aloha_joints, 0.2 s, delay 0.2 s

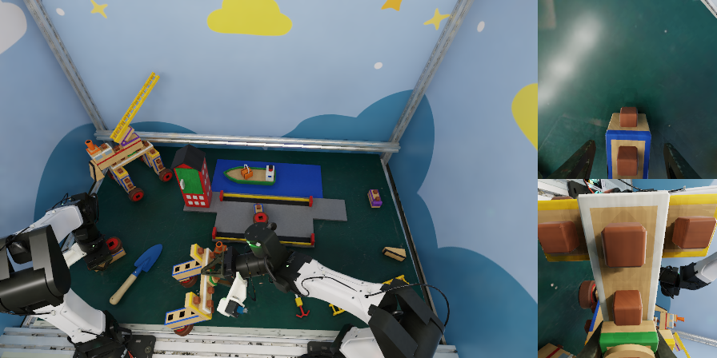R joints 52 79 43 7 -41 -104, 149 59 177, -10 92 -38, 7 38 92, 31. L joints 22 96 56 -53 -9 -110, 234 431 26, -10 14 -99, 74 67 2, 61. Camera -115 -76 901, 62 -1 -78, 3 -100 3
[0.375, 1.674, 0.981, -0.918, -0.161, -1.927, 0.67, 0.913, 1.370, 0.743, 0.119, -0.711, -1.807, 0.34]

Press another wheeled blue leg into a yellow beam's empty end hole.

[0.381, 1.704, 0.955, -0.882, -0.152, -1.918, 0.66, 0.913, 1.370, 0.743, 0.119, -0.711, -1.807, 0.00]
